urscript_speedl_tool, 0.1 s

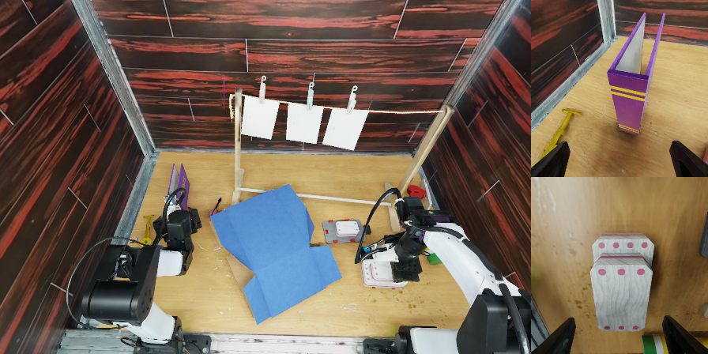R 368 790 305, 0 100 -1, 8 1 100, 82. L -301 806 485, -39 41 83, 92 7 39, 91. Camera 893, 0 78 63, 100 0 0

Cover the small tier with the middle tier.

speedl(in_tool([0.000, 0.007, 0.048, -0.03, 0.01, 0.02]), a=5) # right
rq_move(26) # right
speedl(in_tool([0.000, 0.000, 0.000, 0.00, 0.00, 0.00]), a=5) # left
rq_move(0) # left
